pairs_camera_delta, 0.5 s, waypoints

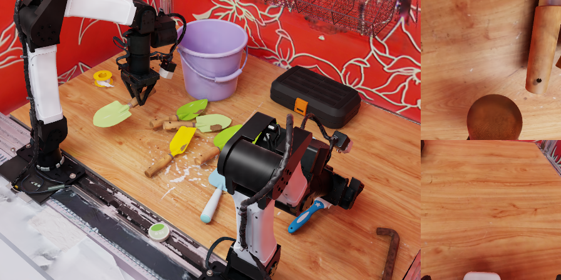R 300 89 1100, 70 -4 72, 67 39 -63, 92. L -192 -111 1293, -9 81 57, 66 48 -58, 22. Camera 856, 1 -75 -66

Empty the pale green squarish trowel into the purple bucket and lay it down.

R: position x=+0 y=+0 z=+0 | L: position x=-18 y=+38 z=+34 rotation rx=-3.4 ry=-10.6 rz=-2.2 grip=-11
